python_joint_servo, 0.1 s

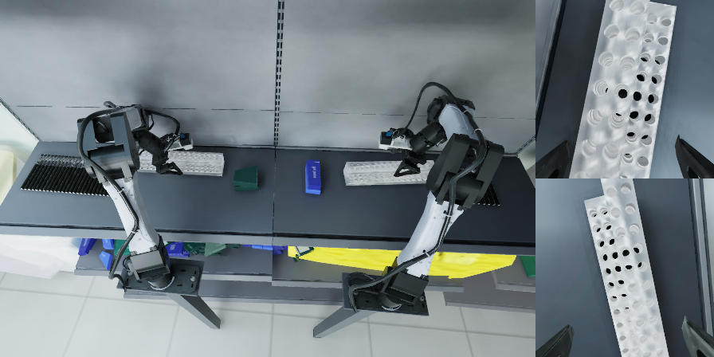R joints -15 126 107 -77 -18 -101, 404 -371 95, 2 32 -95, 100 -8 -1, 91. L joints 19 123 86 -57 31 99, 388 356 32, 11 -49 -86, -98 -21 -1, 91. Camera -187 13 855, 54 3 -84, 8 -100 2
right.servo_j([-0.271, 2.192, 1.875, -1.340, -0.306, -1.766])
right.gripper.move(0.091)
left.servo_j([0.339, 2.148, 1.498, -0.996, 0.535, 1.724])
left.gripper.move(0.091)

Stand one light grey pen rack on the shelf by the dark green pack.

right.servo_j([-0.291, 2.222, 1.930, -1.365, -0.316, -1.840])
right.gripper.move(0.092)
left.servo_j([0.339, 2.148, 1.499, -0.996, 0.535, 1.724])
left.gripper.move(0.092)
